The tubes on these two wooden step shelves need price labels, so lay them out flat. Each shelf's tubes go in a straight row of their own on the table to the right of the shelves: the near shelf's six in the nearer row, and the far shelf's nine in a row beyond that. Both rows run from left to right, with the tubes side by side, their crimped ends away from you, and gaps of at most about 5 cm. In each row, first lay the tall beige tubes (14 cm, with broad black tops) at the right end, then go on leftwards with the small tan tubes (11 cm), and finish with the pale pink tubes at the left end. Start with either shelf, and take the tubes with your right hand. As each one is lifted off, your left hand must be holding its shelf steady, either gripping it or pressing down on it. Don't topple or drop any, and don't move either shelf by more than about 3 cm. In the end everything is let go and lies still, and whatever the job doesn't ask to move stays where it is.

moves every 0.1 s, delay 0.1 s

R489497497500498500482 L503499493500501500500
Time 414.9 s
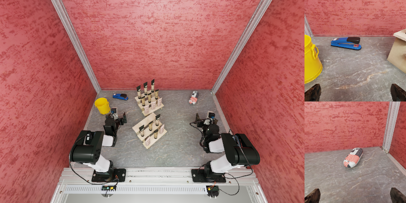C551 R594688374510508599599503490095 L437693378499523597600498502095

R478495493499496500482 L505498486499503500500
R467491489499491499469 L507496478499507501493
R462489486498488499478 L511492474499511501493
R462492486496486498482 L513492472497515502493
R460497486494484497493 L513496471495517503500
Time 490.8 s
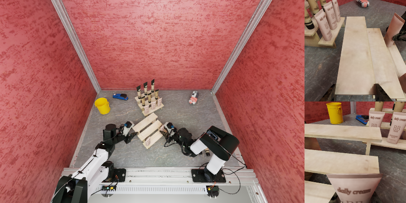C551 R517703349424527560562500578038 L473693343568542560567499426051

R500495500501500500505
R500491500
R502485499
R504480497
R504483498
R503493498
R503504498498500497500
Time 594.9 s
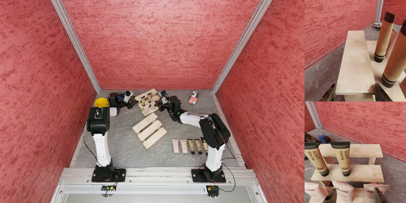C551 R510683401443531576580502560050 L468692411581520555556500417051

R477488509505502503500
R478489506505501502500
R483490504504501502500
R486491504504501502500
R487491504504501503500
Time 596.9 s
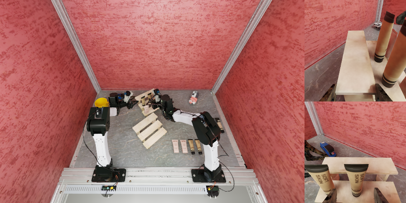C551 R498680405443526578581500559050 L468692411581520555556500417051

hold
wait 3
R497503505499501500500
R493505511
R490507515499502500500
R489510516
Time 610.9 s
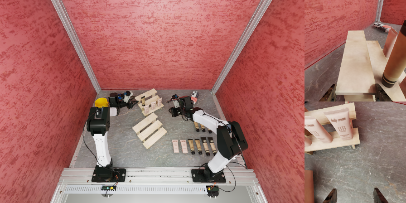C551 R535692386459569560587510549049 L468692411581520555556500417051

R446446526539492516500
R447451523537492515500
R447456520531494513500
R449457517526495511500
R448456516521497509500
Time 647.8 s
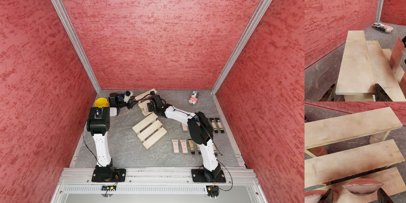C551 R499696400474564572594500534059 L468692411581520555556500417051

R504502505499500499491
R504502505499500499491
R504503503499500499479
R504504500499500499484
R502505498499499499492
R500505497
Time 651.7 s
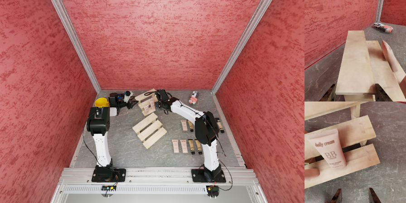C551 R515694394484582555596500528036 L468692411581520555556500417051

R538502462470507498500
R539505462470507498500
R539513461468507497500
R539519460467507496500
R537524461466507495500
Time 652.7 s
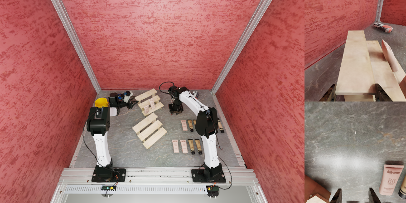C551 R545703378500600493600501507036 L468692411581520555556500417051

R518519469475504498500
R510517474481502499500
R505516479486501500500
R503512483489501500500
R503515484489501500500
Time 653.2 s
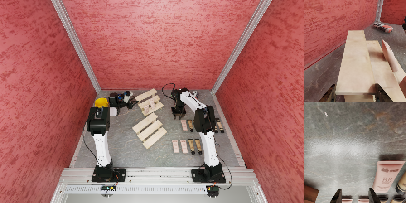C551 R549709374502598478600499504036 L468692411581520555556500417051

R503517486490501500500
R503518488491501500500
R503519488491501500500
R503518488491501500500
R503518488492502500500
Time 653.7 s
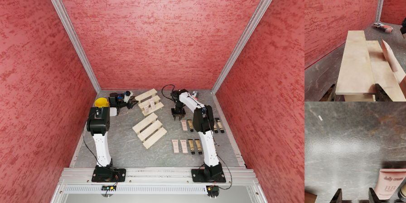C551 R549713375502597476600499505036 L468692411581520555556500417051

R503516488492502500500
R502515488492502500500
R502515489492501500500
R502515488492501500500
R503512488492501500500
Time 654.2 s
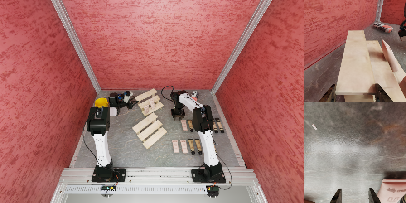C551 R549717375502597476600499505036 L468692411581520555556500417051

R503509487492502500500
R503507486492502500500
R503507486492502500500
R503507485492501500500
R503507485491501500500
R503506486492501500500
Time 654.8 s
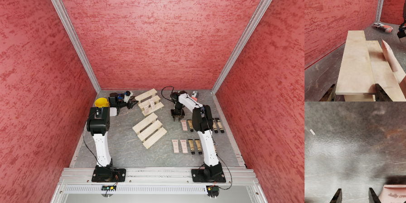C551 R549719375502597475600499504036 L468692411581520555556500417051

R502503489494501500500
R501499492496500500500
R500497496
R500498498
hold
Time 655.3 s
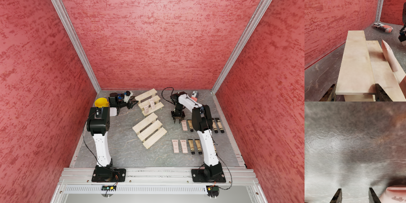C551 R550720372502595469600499503036 L468692411581520555556500417051

hold
R500499502
R500499502
R500499502
R500499502
R499499502
hold
R500499502
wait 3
R500488500
R500477500
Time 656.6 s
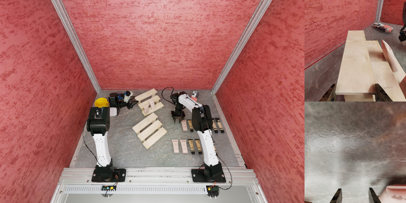C551 R550719372502595469600500504036 L468692411581520555556500417051

R500464500503499500500
R501457499506498501500
R500451497512496503510
R496442500520494505510
R492439501525492507515
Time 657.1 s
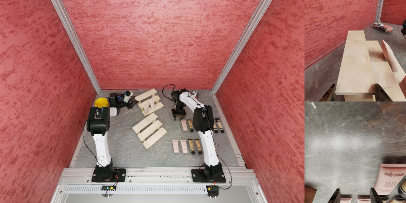C551 R550708372500597474600501505045 L468692411581520555556500417051

R487443506529490507510
R480451508529489507512
R476457509529489507507
R473460510529490507500
R471459510530491508500
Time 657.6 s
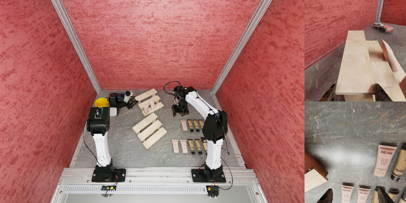C551 R545690370493600503598506518061 L468692411581520555556500417051

R466459512531491508500
R463459514532491509500
R460462515532491509500
R458464516532491510500
R456466518532492510500
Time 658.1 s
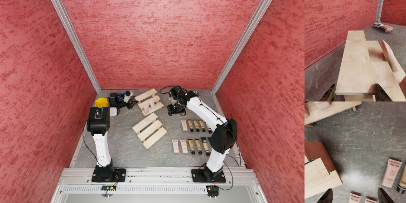C551 R533680370483594530594507533061 L468692411581520555556500417051

R454467519533492511500
R452469521534492511500
R450470522535493512500
R449472524535493513500
R449473525534494514500
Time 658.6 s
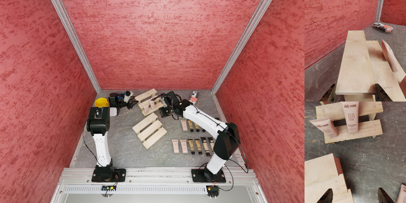C551 R516679371471581551589502546061 L468692411581520555556500417051

R451476527528496513500
R452479528523498512500
R454491529517500509500
R458500527513500507500
R467494521511501507500
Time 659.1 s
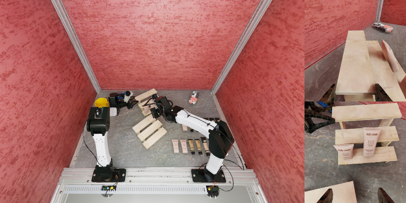C551 R502684377465570562586498551061 L468692411581520555556500417051

R473490519510501508500
R476486519510501509500
R476487519510501509500
R478491516509501508500
R482490513508501507500
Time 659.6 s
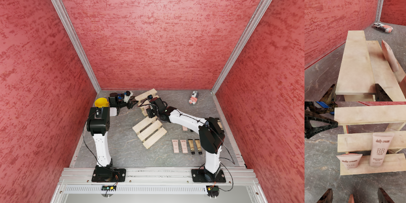C551 R497689381464569563586498551061 L468692411581520555556500417051

R482487512508501507500
R483485512508501508500
R483485512508501508500
R483487511508501507500
R483489511508501507500
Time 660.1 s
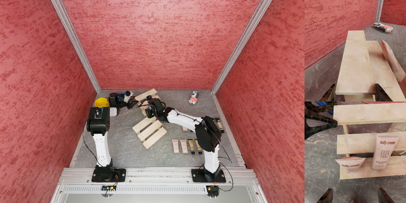C551 R495691383464568564586498551061 L468692411581520555556500417051

R484488511508501507500
R485485510507501507500
R486483509507501507500
R487480509507501507500
R488481507507501507500
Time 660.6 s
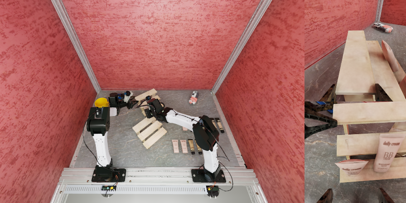C551 R494693384464568564586497551061 L468692411581520555556500417051

R488483507507501507500
R489483507507501507500
R490485506506501506500
R492488505505501505500
R495491504503500504500
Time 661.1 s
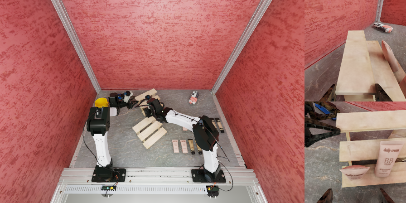C551 R491690385462564567586499551061 L468692411581520555556500417051

R498494502502500502500
R499497501
hold
hold
hold
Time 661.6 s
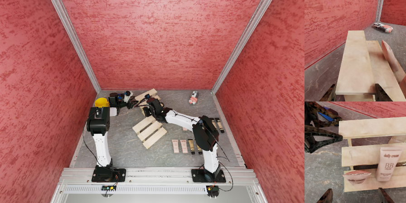C551 R490689386460561568586500550061 L468692411581520555556500417051

R498504505500498500500
R496508510500495500500
R493513514500494500500
R491518515499492500500
R494517515499494499500
R495514513499496499500
R496508509500497500500
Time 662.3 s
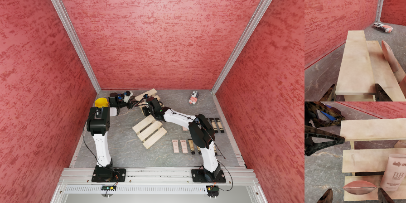C551 R487693390457562566584500554061 L468692411581520555556500417051

R496505506
R498504504
R499505504
R500505503
R501506503
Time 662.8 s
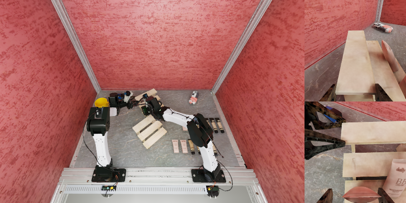C551 R486693391456561566583500555061 L468692411581520555556500417051

R501506503499498499491
R501506503499498499491
R501506503499499499479
R501504501499499499484
R500502500500499500491
R500502499500499499492
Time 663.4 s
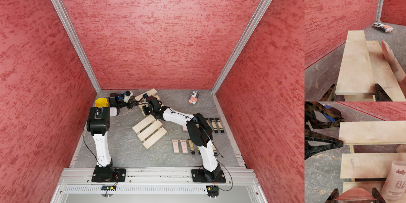C551 R486694392456561565583500556045 L468692411581520555556500417051

R500502499499500500492
R500498499
R501494499
R502488497
R504482495
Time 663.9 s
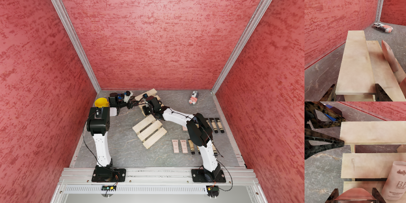C551 R486694392455562565582500557045 L468692411581520555556500417051

R504482496
R503483497
R503483497
R503483497
R503483497
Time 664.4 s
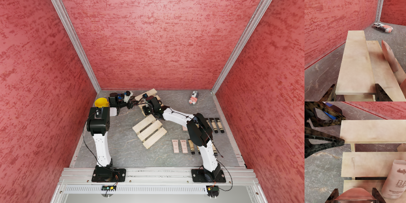C551 R486694392456563564582500557045 L468692411581520555556500417051

R503483497
R503483497
R501483498
R499484500503500502490
R498489501502500502490
R499495502
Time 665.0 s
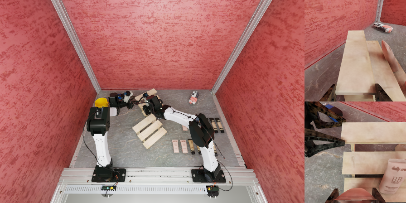C551 R487691391456563564582500557045 L468692411581520555556500417051

R499500502
R498500502
R498500501
R499500502
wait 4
R499502501
R499502500
R499503500
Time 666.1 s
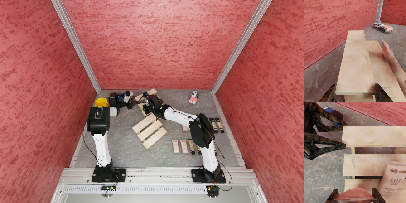C551 R487689391455562565582500557045 L468692411581520555556500417051

R500503500
R500503500
R501492499
R501481499
R505469497
R510462495
R520461491
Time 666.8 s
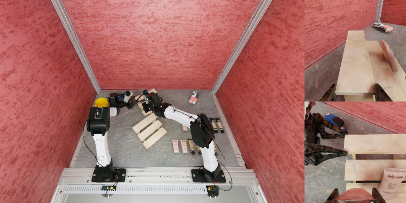C551 R486683392454561565582501557045 L468692411581520555556500417051

R527457489
R535461487497502498490
R540467486495502497490
R544480483488504495490
R547492481481506493490
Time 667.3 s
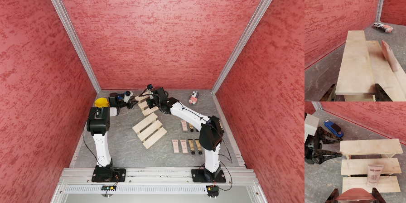C551 R497668390457562565584502554045 L468692411581520555556500417051

R548503479476508491490
R550511476473509491490
R551521472471510490490
R551529471470510490490
R549535470469510489490
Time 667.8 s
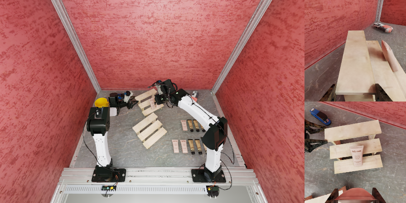C551 R513665387468578554590508542045 L468692411581520555556500417051

R547538471468510489490
R545542472467510489490
R545546471466510489490
R544547469466510489490
R543545468466510489490
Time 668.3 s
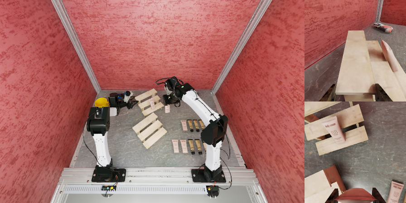C551 R528673384481593532596510527045 L468692411581520555556500417051

R541543468466510490490
R539543468466511490490
R538544467466511490490
R535542467467510491490
R526532469473507493490
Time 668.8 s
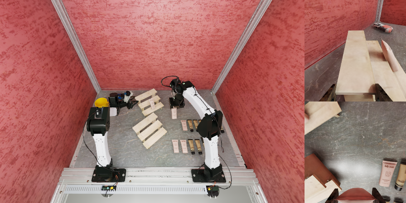C551 R541686381493600505599507510045 L468692411581520555556500417051

R522528470475506494490
R518524472477505494490
R516524473478505494490
R516524474478505494490
R514519474480504495490
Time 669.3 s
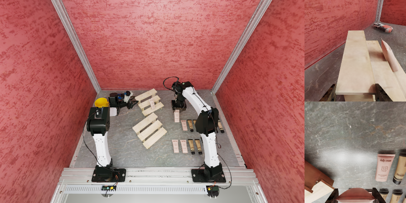C551 R546693379496600492600504503045 L468692411581520555556500417051

R512515475482503496490
R510514476484502496490
R510515476484502496490
R510518476483502496490
R510518476483502496490
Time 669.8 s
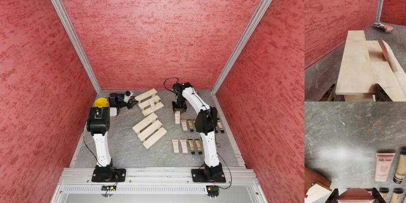C551 R547696379497599487600503500045 L468692411581520555556500417051

R510517476483502496490
R509513476484502496490
R509510476485501496490
R508509476485501496490
R508508476486501496490
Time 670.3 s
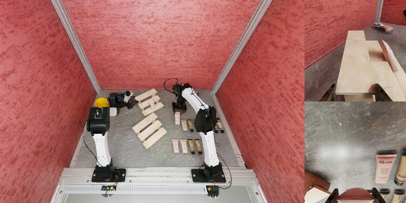C551 R548699379497599485600503499045 L468692411581520555556500417051

R508508476485501496490
R509508476486501496490
R508508478486500496490
R507506481489500497490
R506502484491500498490
R504499487493500498490
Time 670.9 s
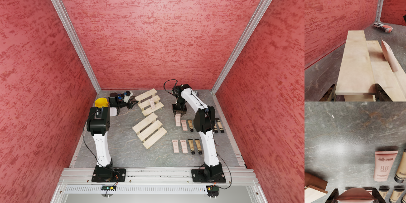C551 R549702376499598478600501498045 L468692411581520555556500417051

R504497489494500498490
R503496490495500498490
R503496490495500498490
R503496490495500498490
R503496490495500498490
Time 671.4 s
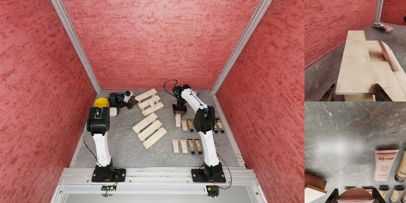C551 R549702375499597477600501497045 L468692411581520555556500417051

R503496490495500498490
R503496490495500498490
R503496490495500498490
R503496490495500498490
R503496490495500498490
R503496490495499498490
R503507490496500498490
R504518490496500498490
R504524492497500499504
R500524503
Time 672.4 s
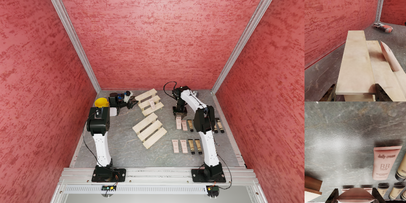C551 R551707369502594467600496497045 L468692411581520555556500417051

R496520515508500503506
R492518525512500504500
R490518531514500505500
R489519536516500505500
R489523537516500505500
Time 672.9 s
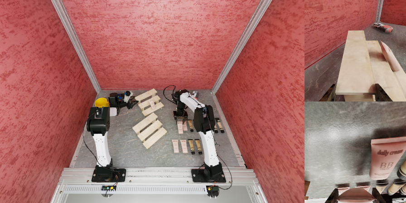C551 R553710365505592460600494498045 L468692411581520555556500417051

R489526538516500505500
R489528537516500505500
R490529537515500505500
R490526537516500505500
R490526538516500505500
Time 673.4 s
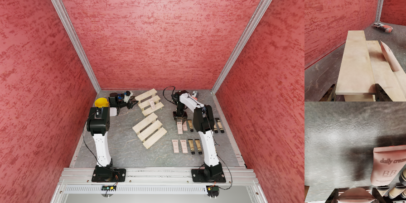C551 R553713365505592460600494498045 L468692411581520555556500417051

R490526538516500506500
R490525538516500505500
R490523537516500505500
R490520536516500505500
R491519535516500505500
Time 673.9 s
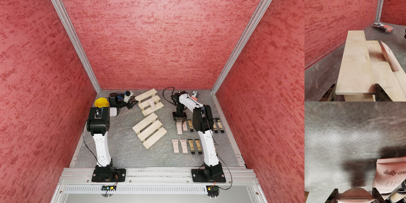C551 R552716366505592461600494497045 L468692411581520555556500417051

R491518535515500505500
R491517535515500505500
R491516535515500505500
R490516534515500505500
R490514534515500505500
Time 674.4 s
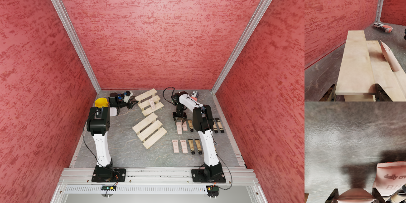C551 R553717367504592461600494497045 L468692411581520555556500417051

R490511533515500505500
R490508530514500505500
R491505526512500504500
R493504520510500503500
R495502513507500502500
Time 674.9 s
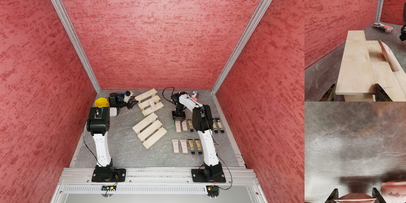C551 R551720373501595470600498496045 L468692411581520555556500417051

R497502507504500501500
R499500502
hold
R501499497
R501498495
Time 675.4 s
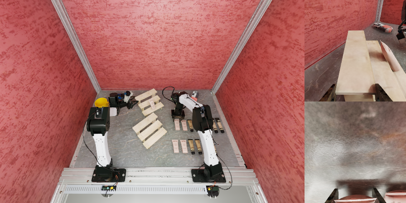C551 R549721376499597475600500496045 L468692411581520555556500417051

R501498495
R501498495
R501498496
R501498496
R501498496
R501498496
R502498496499500500514
R502497497499500500506
R501487498
R500476501
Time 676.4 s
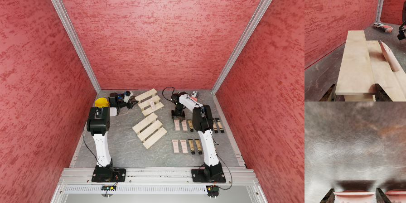C551 R550721374500596472600499496051 L468692411581520555556500417051

R499464503503498501500
R497454507508497502500
R491451509514494504500
R485449512520491506500
R477455516523488507505
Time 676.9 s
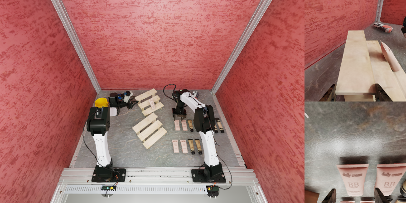C551 R550708374499598478600500498051 L468692411581520555556500417051

R469464518525486507505
R464473523526485508506
R463477526527486508500
R462477531528486508500
R461475534529487509500
